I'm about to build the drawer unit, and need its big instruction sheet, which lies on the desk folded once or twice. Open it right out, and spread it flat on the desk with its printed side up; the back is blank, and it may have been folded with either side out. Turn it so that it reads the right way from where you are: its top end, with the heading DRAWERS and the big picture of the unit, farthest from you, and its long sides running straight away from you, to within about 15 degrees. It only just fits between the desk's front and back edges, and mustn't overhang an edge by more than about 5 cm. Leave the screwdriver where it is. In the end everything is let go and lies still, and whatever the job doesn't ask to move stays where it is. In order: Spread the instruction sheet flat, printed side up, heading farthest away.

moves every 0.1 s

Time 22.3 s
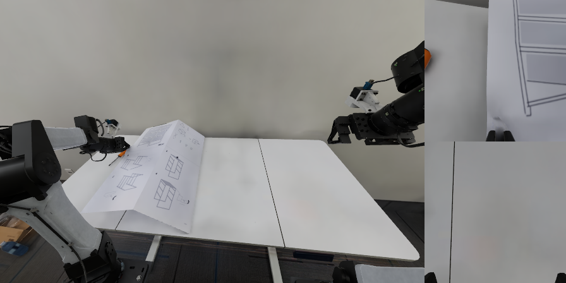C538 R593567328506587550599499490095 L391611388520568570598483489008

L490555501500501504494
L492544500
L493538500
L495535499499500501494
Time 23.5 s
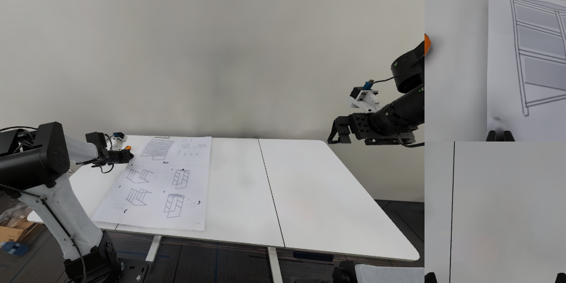C538 R593567328506587550599499490095 L388629390514567573599491489008

L501529491495500497494
L501526491495500497494
L502524491495500497494
L502523491495500497494
L502523491495500497494
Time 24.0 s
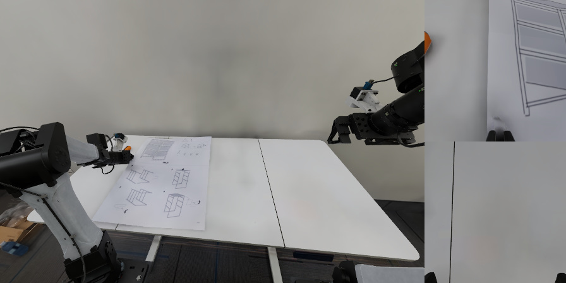C538 R593567328506587550599499490095 L387630390514567573599492489008

L502523491495500497494
L502521491495500497494
L502514493497500497494
L501505497
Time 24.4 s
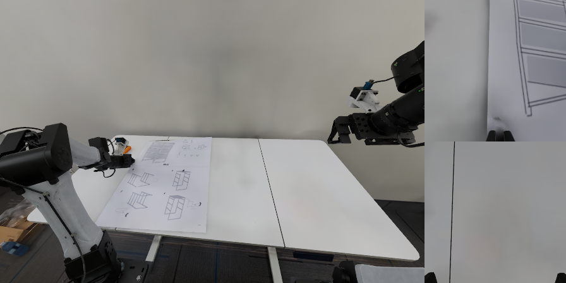C538 R593567328506587550599499490095 L388636388515569570599489490008

hold
L502499500
L502499500
L502499500
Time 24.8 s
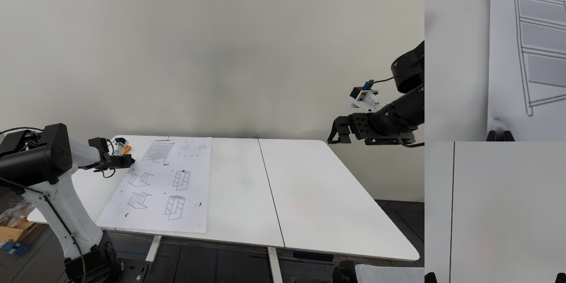C538 R593567328506587550599499490095 L388636388515569571599489490008

hold
hold
hold
hold
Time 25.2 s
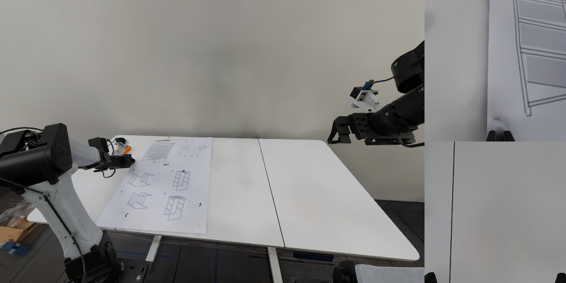C538 R593567328506587550599499490095 L388636388516569571599488489008

hold
L500500499500500500528
L500500499500500500528
L500500500500500500520
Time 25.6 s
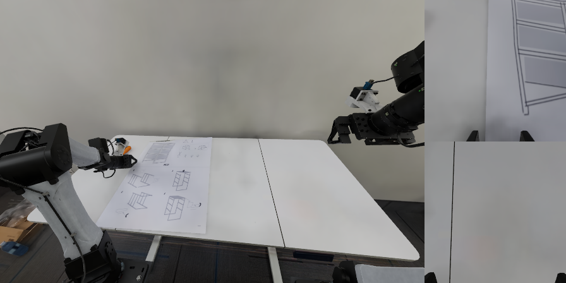C538 R593567328506587550599499490095 L388636388516569570599488489034

hold
hold
hold
hold
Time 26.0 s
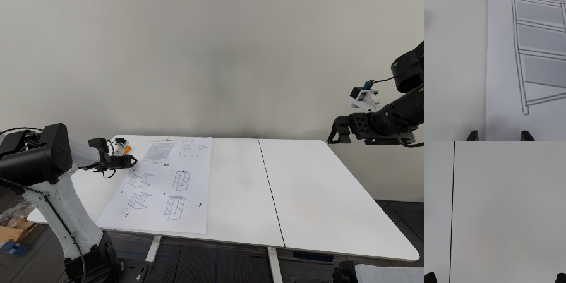C538 R593567328506587550599499490095 L388636388516569570599488489034

hold
hold
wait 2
L499479495
L498459490
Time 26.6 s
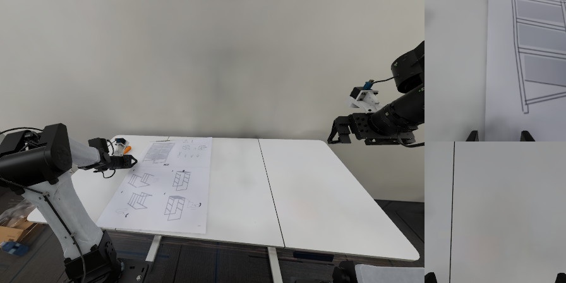C538 R593567328506587550599499490095 L388637387516569570599488489034

L500442481
L503429477
L510440471
L517459465
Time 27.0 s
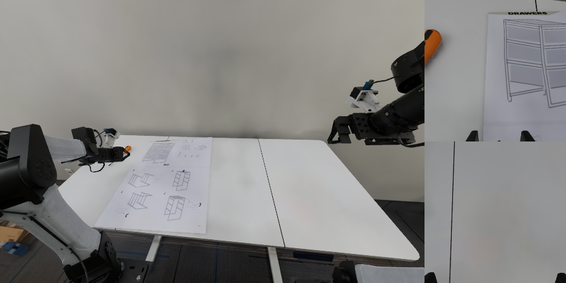C538 R593567328506587550599499490095 L388616381514567573599490490034

L520478462497501499500
L522488457495501499500
L522488457496501499500
L520485460
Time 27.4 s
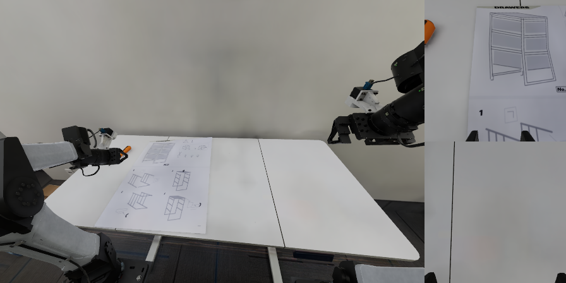C538 R593567328506587550599499490095 L394610369515568572599489490034

L520483460
L520484460
L520487460
L520487459
